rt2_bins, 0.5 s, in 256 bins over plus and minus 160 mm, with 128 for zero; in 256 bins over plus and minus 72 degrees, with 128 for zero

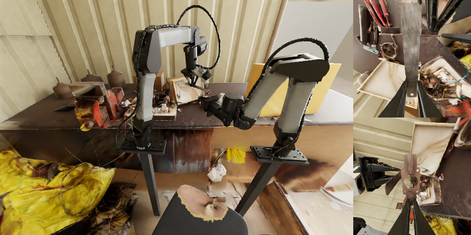R 199 34 168, 82 57 3, 14 -15 -98, 8. L 286 85 218, 15 -11 -98, -71 68 -19, 21. Camera -433 109 491, 81 7 -58, 9 -100 0

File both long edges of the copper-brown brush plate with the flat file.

0 128 128 128 128 128 128 255 128 128 128 128 128 128 255
